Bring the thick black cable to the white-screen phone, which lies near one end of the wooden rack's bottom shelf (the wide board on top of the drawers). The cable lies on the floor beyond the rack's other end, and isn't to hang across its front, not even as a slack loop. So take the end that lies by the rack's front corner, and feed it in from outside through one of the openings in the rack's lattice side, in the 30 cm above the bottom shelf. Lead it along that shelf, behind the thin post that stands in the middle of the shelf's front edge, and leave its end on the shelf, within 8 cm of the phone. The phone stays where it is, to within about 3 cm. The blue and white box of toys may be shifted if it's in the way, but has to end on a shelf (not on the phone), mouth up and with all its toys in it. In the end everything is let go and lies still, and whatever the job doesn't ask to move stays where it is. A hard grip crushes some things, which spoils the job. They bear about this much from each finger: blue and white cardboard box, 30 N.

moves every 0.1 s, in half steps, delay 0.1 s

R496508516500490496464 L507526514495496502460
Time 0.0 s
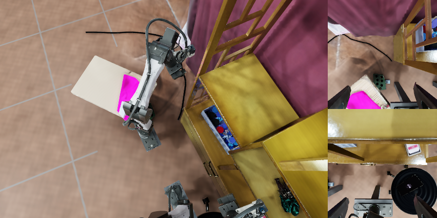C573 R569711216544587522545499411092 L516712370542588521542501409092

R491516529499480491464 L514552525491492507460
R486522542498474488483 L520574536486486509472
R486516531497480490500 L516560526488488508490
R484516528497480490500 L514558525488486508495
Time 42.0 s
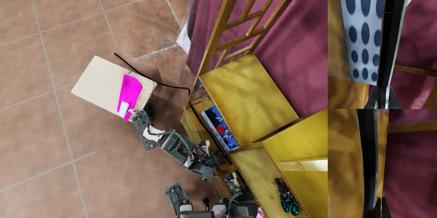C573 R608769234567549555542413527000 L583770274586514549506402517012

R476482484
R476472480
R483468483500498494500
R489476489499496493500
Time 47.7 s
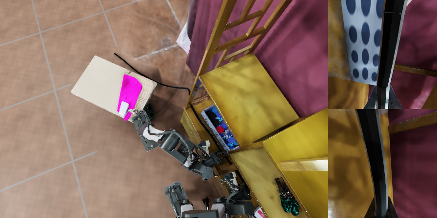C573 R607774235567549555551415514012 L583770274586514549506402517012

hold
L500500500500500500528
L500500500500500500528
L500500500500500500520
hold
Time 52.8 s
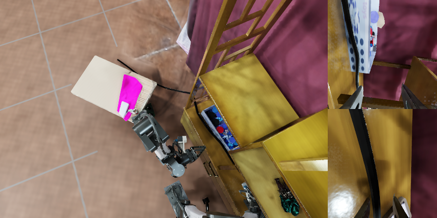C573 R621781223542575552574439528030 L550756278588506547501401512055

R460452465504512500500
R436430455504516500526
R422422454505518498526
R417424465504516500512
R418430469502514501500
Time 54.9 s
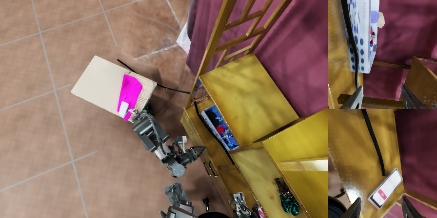C573 R599756211552573545576437514056 L550756278588506547501401512055

hold
hold
hold
hold
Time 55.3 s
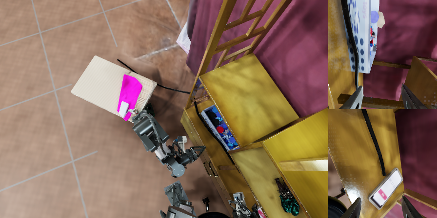C573 R599756211552573545576437514056 L550756278588506547501401512055

hold
hold
hold
hold
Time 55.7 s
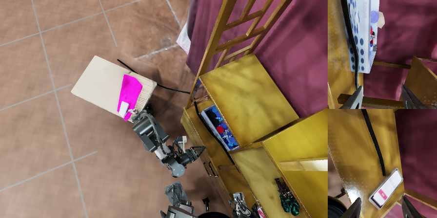C573 R599756211552573545576437514056 L550756278588506547501401512055

hold
hold
hold
hold
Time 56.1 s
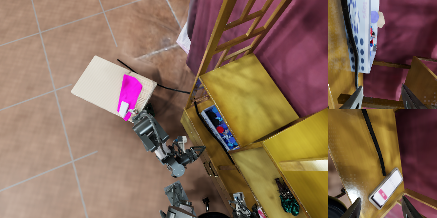C573 R599756211552573545577437514056 L550756278588506547501401512055

done
